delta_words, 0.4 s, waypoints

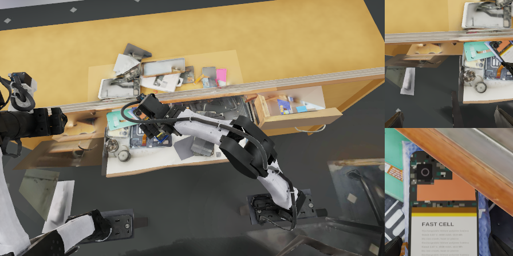R -158 848 343, -38 86 34, 72 4 70, 87. L -393 571 234, -5 89 44, 100 2 9, 90. Camera 873, -2 94 35, 100 2 0

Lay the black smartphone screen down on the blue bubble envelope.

R right 31 up 75 near 24 tipaway 1 tipleft 1 open 5 L open 1
